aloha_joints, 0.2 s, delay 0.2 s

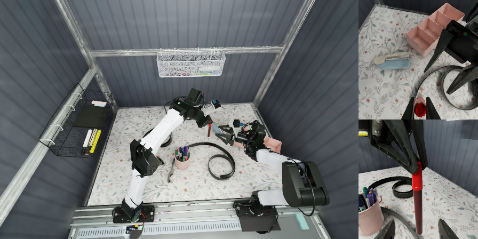R joints 1 80 33 38 -60 -10, 340 -158 212, 49 87 -8, 87 -49 2, 52. L joints -40 123 132 -58 25 26, 366 -104 270, 17 -71 -68, -97 -23 0, 14. Camera -121 69 871, 64 -1 -76, -4 -100 -2
[-0.696, 2.151, 2.308, -1.016, 0.439, 0.460, 0.15, 0.015, 1.398, 0.573, 0.656, -1.053, -0.172, 0.56]

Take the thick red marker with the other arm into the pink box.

[-0.697, 2.155, 2.309, -1.024, 0.448, 0.457, 0.08, 0.015, 1.398, 0.574, 0.657, -1.055, -0.174, 0.55]
